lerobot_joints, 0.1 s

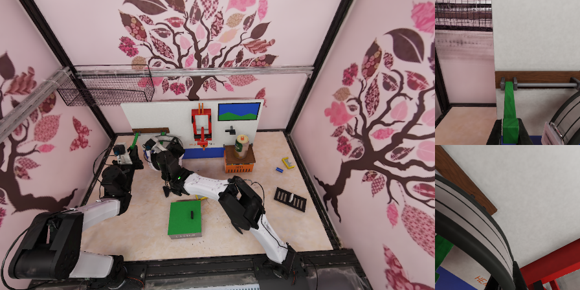R joints 54 130 100 30 54 -52, 464 108 246, 100 1 0, 1 -62 79, 10. L joints -4 87 32 59 -5 0, 435 285 234, 100 1 9, 1 -100 0, 12. Camera -73 -51 817, 66 -4 -75, -5 -100 1
{"right_j1.pos": 54.1, "right_j2.pos": 129.8, "right_j3.pos": 100.4, "right_j4.pos": 29.7, "right_j5.pos": 53.8, "right_j6.pos": -51.9, "right_grip.pos": 10, "left_j1.pos": -3.7, "left_j2.pos": 86.8, "left_j3.pos": 32.0, "left_j4.pos": 59.5, "left_j5.pos": -4.6, "left_j6.pos": -0.4, "left_grip.pos": 13}

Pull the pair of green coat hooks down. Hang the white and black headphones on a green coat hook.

{"right_j1.pos": 54.1, "right_j2.pos": 130.5, "right_j3.pos": 99.1, "right_j4.pos": 32.8, "right_j5.pos": 53.8, "right_j6.pos": -52.6, "right_grip.pos": 0, "left_j1.pos": -3.7, "left_j2.pos": 86.8, "left_j3.pos": 31.9, "left_j4.pos": 58.8, "left_j5.pos": -4.6, "left_j6.pos": -0.4, "left_grip.pos": 12}
